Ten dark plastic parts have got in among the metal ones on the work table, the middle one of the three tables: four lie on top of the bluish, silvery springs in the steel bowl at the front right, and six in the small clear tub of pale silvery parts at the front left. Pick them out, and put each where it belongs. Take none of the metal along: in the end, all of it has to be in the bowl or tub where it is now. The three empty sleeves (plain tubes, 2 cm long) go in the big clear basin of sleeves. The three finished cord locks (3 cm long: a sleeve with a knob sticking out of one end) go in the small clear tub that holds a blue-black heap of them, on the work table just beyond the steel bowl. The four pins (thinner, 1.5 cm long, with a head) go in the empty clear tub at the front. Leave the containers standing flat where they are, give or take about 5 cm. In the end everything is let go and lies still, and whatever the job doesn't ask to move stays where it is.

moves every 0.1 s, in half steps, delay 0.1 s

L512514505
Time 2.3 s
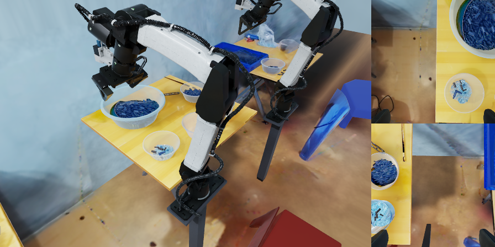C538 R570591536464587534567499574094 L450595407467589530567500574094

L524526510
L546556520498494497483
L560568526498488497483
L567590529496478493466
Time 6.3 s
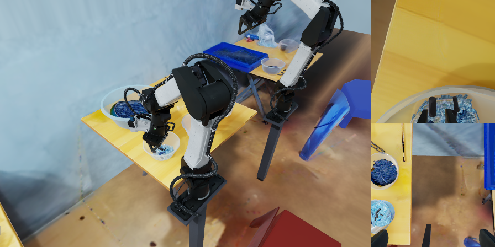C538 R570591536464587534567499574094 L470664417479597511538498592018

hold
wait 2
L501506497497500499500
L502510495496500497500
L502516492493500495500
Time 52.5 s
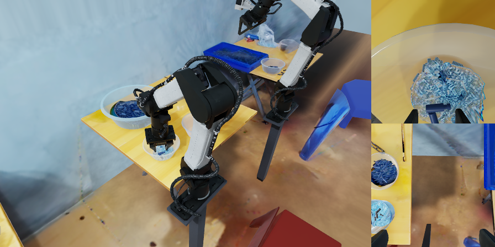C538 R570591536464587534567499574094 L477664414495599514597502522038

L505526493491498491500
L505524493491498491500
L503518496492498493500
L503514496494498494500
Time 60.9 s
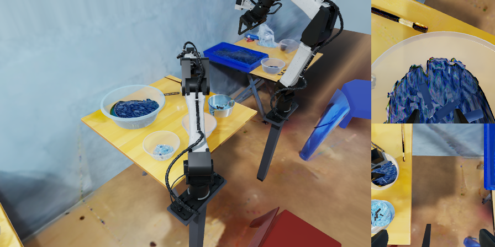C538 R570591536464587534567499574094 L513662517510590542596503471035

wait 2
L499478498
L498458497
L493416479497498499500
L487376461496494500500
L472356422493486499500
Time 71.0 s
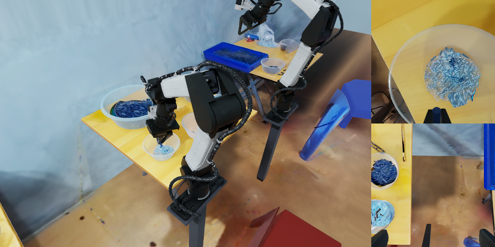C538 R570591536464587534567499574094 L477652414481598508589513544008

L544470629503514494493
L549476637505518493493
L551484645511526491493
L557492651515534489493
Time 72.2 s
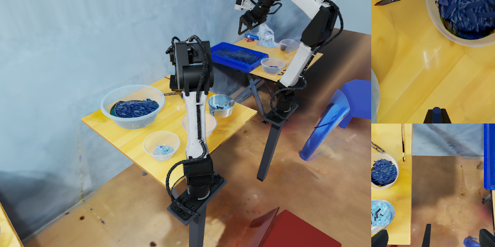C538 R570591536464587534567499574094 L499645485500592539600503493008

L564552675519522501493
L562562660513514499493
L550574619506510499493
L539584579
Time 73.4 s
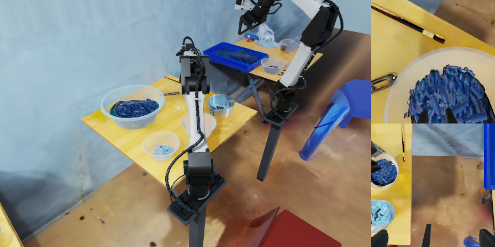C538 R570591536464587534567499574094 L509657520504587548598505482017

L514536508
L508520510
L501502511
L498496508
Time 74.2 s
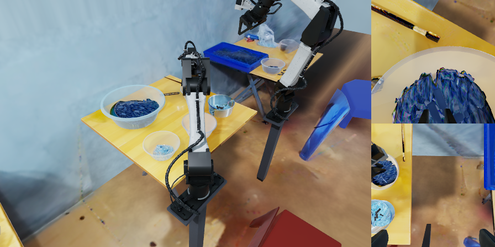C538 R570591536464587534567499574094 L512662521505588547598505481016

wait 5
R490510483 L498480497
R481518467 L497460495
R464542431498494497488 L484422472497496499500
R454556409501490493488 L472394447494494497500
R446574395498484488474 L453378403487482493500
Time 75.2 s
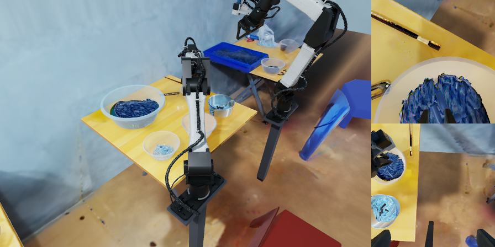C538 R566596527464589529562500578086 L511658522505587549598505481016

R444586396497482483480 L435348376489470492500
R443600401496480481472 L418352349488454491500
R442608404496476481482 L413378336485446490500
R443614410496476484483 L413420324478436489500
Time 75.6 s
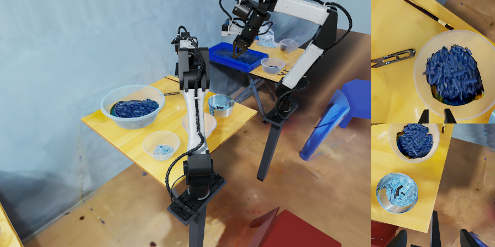C538 R557612506469593518545498589050 L502639507501589546600501495016

R438620413495476487492 L415450319474430487500
R443614427496484493500 L414464314475424489500
R446604436499490498500 L414464310476422490500
R456578458 L413464308481422495500
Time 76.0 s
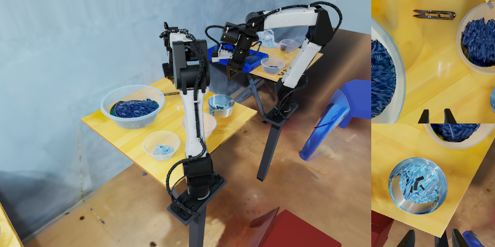C538 R550631490477597509529498596039 L488631484492593537596496529016

R464558472501502506500 L414466310485422497500
R475532491503506505500 L417476306487428498500
R485518502504506503500 L420482307488434500500
R491510505504506500500 L422488307489446501500
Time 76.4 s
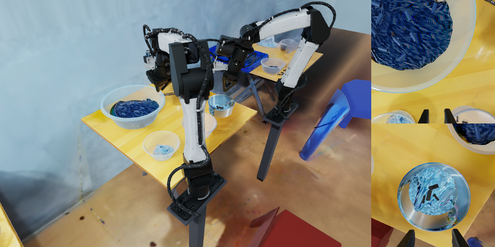C538 R545639485475597507527500596039 L473626459482594528578497563016

R498510505504504500500 L424492311489458501500
R500510504505504497500 L431498314491474500500
R503510505505502497500 L435502319491488500500
R505510504 L452506341492502498500
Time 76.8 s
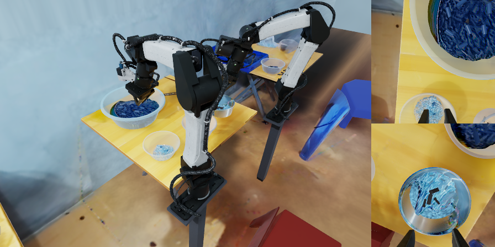C538 R544639485474596508528500596039 L456624433474594520558499582016

R504508503 L467506367494512497500
R503506501 L489508406495518496500
L505508431497520495500
L519504460499518494500
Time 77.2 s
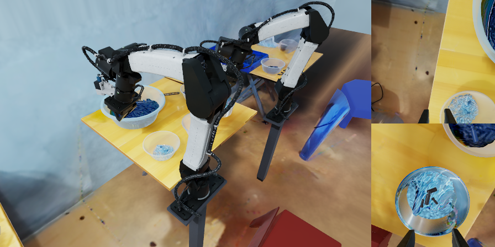C538 R544640486475596510529498596039 L445625412472595517554501584016

L527502478500516496500
L532502487502512495500
L532502487502508495500
L531502485502506495500
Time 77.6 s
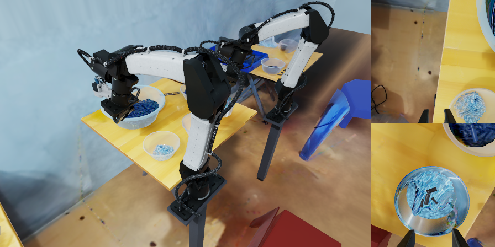C538 R544640486475596510529498596039 L444625411473595518558501581016

L531502485500506496500
L526500485
L519500489
L512504493
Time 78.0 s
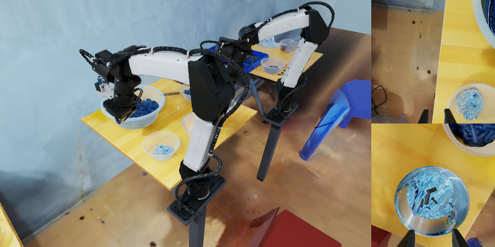C538 R544640486475596510529498596039 L446625410474595519560500580016

L507506496
L503504498
hold
hold
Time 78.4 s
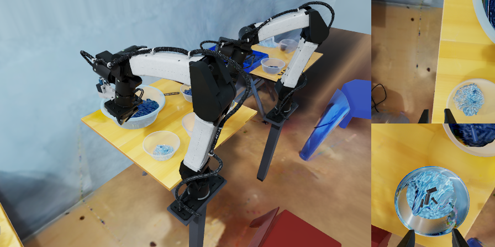C538 R544640486475596510529498596039 L448625409476595519561500579016

hold
hold
R494514497497504499478
R487530493496506497478
R481562490492522490489
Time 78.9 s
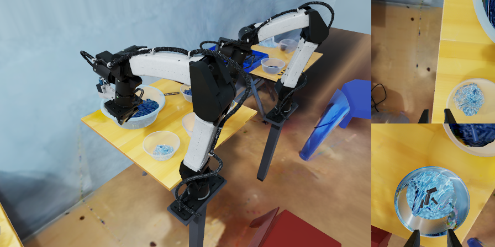C538 R544641486476597510530498596023 L448625409476595519561500579016

R475584489488538486500
R476584490487540489500
R477574492490534494500
R482550492492522502500
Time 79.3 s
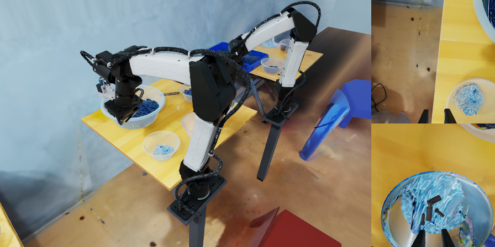C538 R542655485487599509542497591017 L448625409476595519561500579016

R482536492494514506500
R486520492495508507500
R489508492496504505500
R492502493
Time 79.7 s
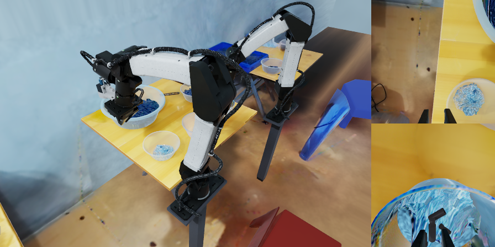C538 R541661484487599509549498587017 L448625409476595519561500579016

R497500495
R499500494
R500500496
R500500496
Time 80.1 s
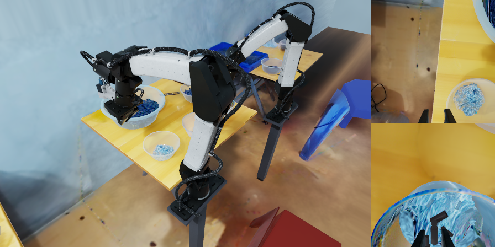C538 R540661484486599509549499587017 L448625409476595519561500579016

R500500496
hold
hold
hold
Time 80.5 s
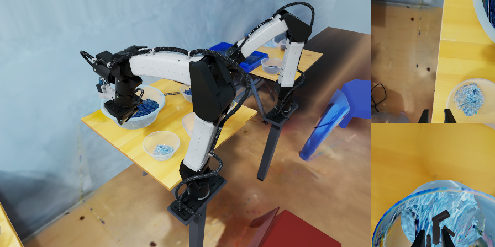C538 R540661484486599508549500587017 L448625409476595519561500579016

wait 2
R502502499
R504504500501500497500
R506510499500500496500
R509516500501500493500
R509516500501500493500
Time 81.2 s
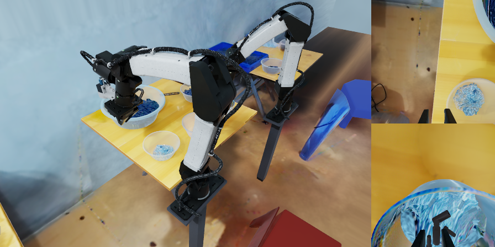C538 R540662483487599507549500587017 L448625409476595519561500579016

R507514501501500493500
R506510499
R504504500
hold
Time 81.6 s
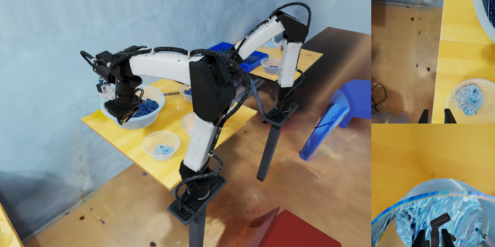C538 R541664483490599507549498587017 L448625409476595519561500579016

hold
hold
R500500500500500500483
R500500500500500500483
R500500500500500500493
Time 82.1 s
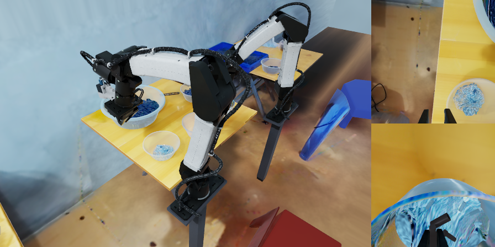C538 R541664483490599507549498587008 L448625409476595519561500579016

R500500500500500500493
R500500500500500500493
R496488500500500504493
R493478499500500509493
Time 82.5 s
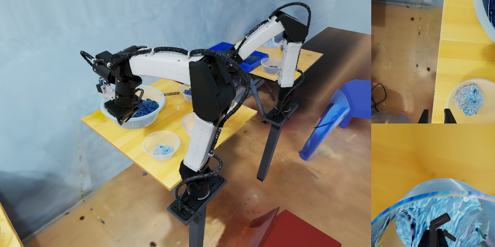C538 R541664483490599507549498587008 L448625409476595519561500579016

R491460500500500512493
R491442500501500513493
R493426499500500509493
R497420499
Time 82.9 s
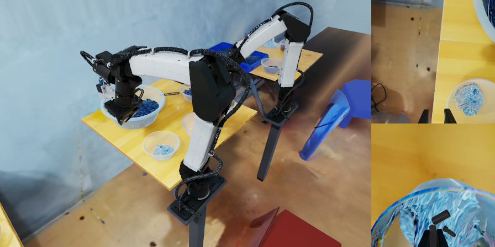C538 R541661483487599507549500587008 L448625409476595519561500579016

R500432500
R508448502
R513466502
R508474502
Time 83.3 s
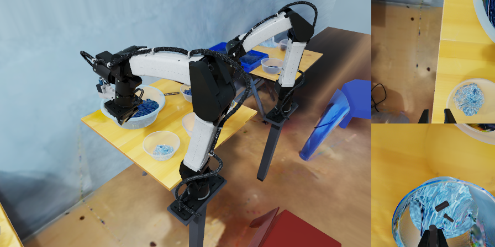C538 R540654483486599507549500587008 L448625409476595519561500579016

R503474501
R498474501
R497474502
R497474502
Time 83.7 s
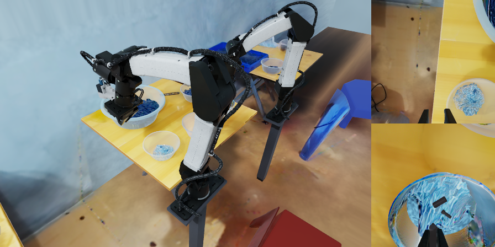C538 R541654483488599507549500587007 L448625409476595519561500579016

R497476502
R498486501
R501496502
hold
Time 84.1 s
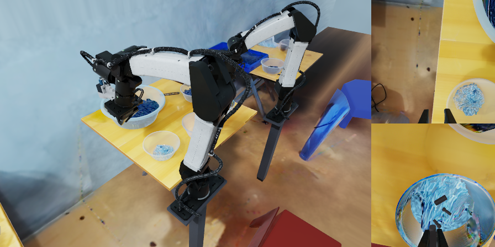C538 R540651483485599507549501587007 L448625409476595519561500579016

hold
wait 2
R491490512
R481478524
R456470557
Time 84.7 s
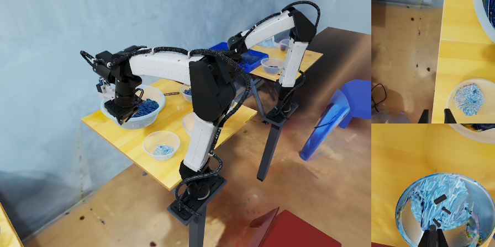C538 R540650483485599507549501587007 L448625409476595519561500579016

R439474587503498496493
R425506613502494492494
R423532621503490489494
R428560613500486488494
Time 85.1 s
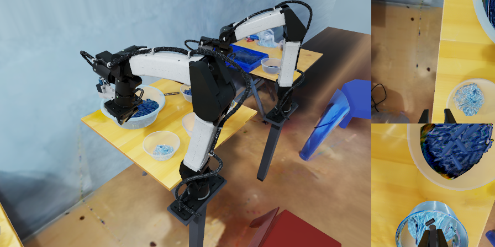C538 R528644498483598510553501585007 L448625409476595519561500579016

R431574603500486491494
R445578574500486496494
R454576553499488498494
R465564531499490503494
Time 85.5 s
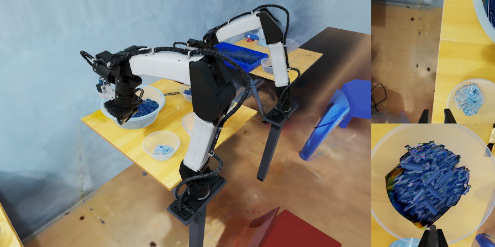C538 R520653513489599510551497586007 L448625409476595519561500579016

R469554522500492504494
R477538515500494504494
R484532511
R490530510498496501514
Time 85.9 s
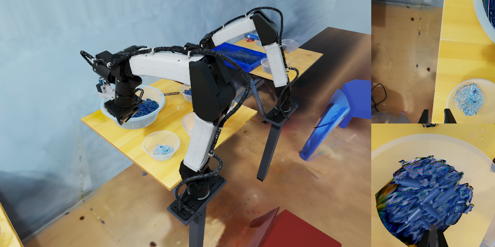C538 R517658516488599511549497587007 L448625409476595519561500579016

R491528509498496501507
R493530508
R494528510
R497526506
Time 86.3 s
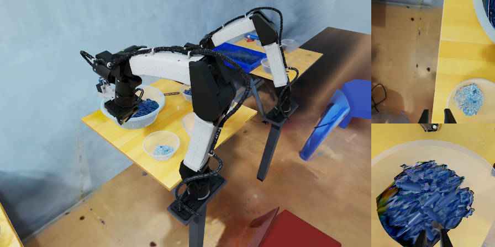C538 R516659516487599511548497588014 L448625409476595519561500579016

R499518503
R502508499
R503504498
R505504497
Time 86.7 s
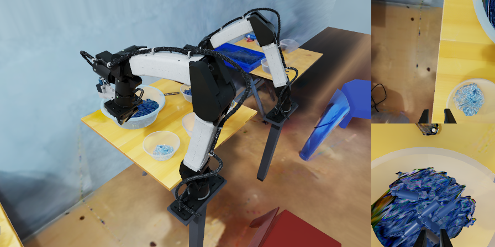C538 R515661517486598510547498588014 L448625409476595519561500579016

R508504498
R506504499
R506502499
hold
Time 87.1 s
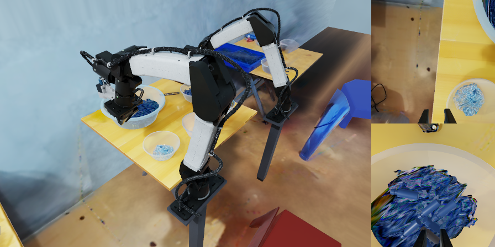C538 R515661517486599510547498588014 L448625409476595519561500579016

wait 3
R506482494
R510464490
R528430468497488495500
R542396449495476491500
R563382419490452490500
R574382395484432488500
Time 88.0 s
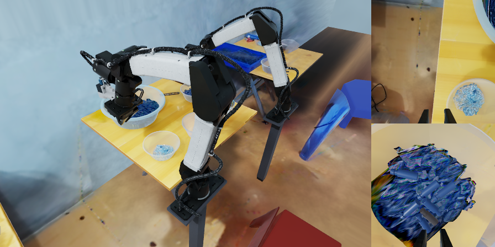C538 R520657514491599507543498590014 L448625409476595519561500579016

R589424372479418487500
R605468364476412481500
R614518368476422481500
R609544375478434485500
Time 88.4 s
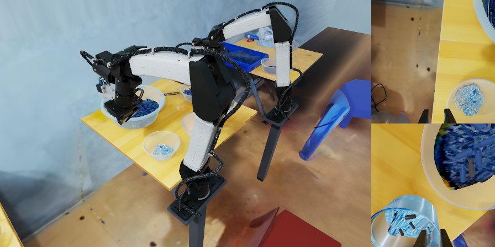C538 R532648497496600496507504600014 L448625409476595519561500579016

R581552402485458494500
R545548425491476505500
R509536454496488514500
R492526473497494515500
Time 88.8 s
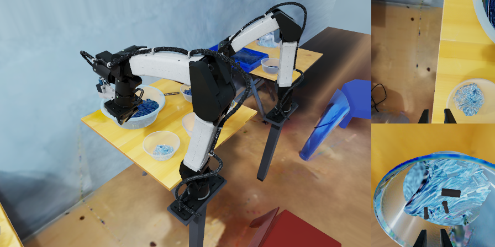C538 R549659483509599488486513598014 L448625409476595519561500579016

R482506485499498514500
R480494488498500513500
R484488488499500510500
R490486487499500507500
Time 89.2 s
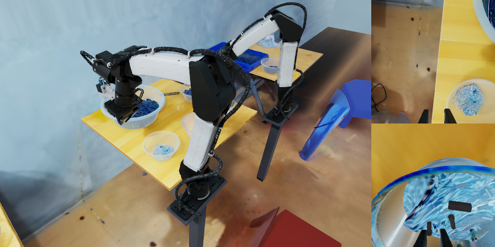C538 R548663482505599488485512598014 L448625409476595519561500579016

R495486487
R498486488
R497488490
R499490494
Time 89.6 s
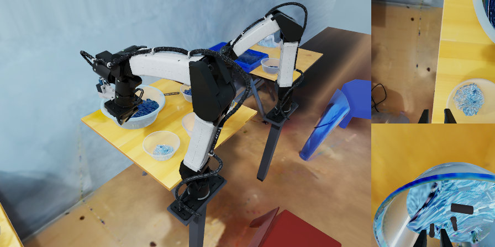C538 R547662481503599488484512598014 L448625409476595519561500579016

R500496496
hold
hold
hold
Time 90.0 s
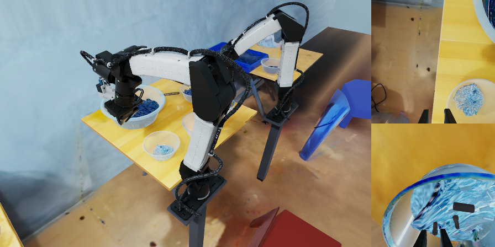C538 R547661480502599488484512598014 L448625409476595519561500579016

hold
R505502502499500498500
R506506503498502497500
R508512502499502494500
R509516504500502491500
R511522503499502489500
R514528504499502487500
R514528504499502487500
